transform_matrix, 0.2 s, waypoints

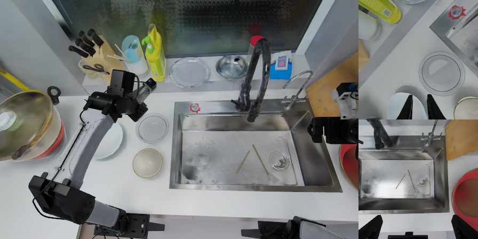R 269 -354 526, 47 -1 -88, 1 -100 2, 95. L 403 240 446, 53 -2 -85, -59 -72 -36, 22. Camera -1 0 1068, 48 12 -87, 6 -99 -10
right matrix: 0.884 0.010 0.467 0.269 0.016 -1.000 -0.010 -0.354 0.467 0.016 -0.884 0.526; gripper: 0.095
left matrix: 0.605 -0.592 0.532 0.403 -0.692 -0.722 -0.017 0.240 0.394 -0.358 -0.847 0.446; gripper: 0.022

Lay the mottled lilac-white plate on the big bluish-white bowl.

left matrix: 0.429 -0.684 0.590 0.443 -0.834 -0.551 -0.033 0.212 0.348 -0.478 -0.807 0.439; gripper: 0.021
